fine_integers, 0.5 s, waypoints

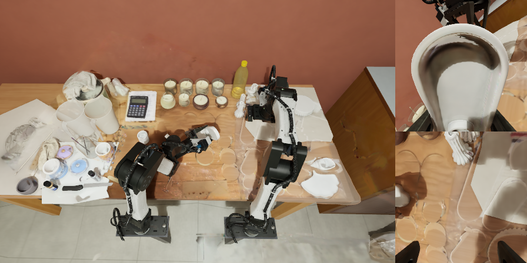R 427 -259 169, 28 21 -94, 7 -98 -19, 85. L 365 -47 146, 58 -82 0, -63 -44 -63, 60. Camera -110 -14 948, 51 2 -86, 2 -100 -1
42665,-25922,16941,-29071,-594,-4235,8534,36474,-4737,14555,14315,-15391,20743,6022

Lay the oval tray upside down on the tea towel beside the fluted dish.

37872,-18387,20514,-26381,2186,-1840,8636,36421,-4841,15242,13958,-15297,21050,4680
